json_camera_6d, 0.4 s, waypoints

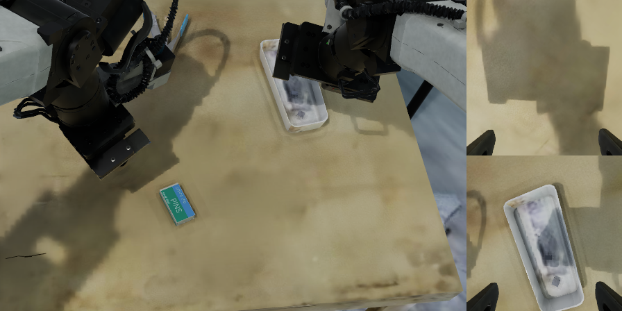R 102 -107 818, -24 9 97, 95 22 22, 86. L -162 -27 743, -2 31 95, 65 73 -23, 93. Camera 703, 14 -50 -85
{"right": {"position": [0.102, -0.107, 0.818], "rotation": [0.191, -0.971, 0.143, 0.952, 0.219, 0.215], "gripper": 0.086}, "left": {"position": [-0.162, -0.027, 0.743], "rotation": [0.763, -0.609, 0.218, 0.646, 0.728, -0.227], "gripper": 0.093}}

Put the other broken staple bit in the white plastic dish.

{"right": {"position": [0.106, -0.090, 0.795], "rotation": [0.188, -0.964, 0.187, 0.956, 0.223, 0.191], "gripper": 0.094}, "left": {"position": [-0.162, -0.027, 0.744], "rotation": [0.765, -0.608, 0.215, 0.644, 0.731, -0.224], "gripper": 0.094}}
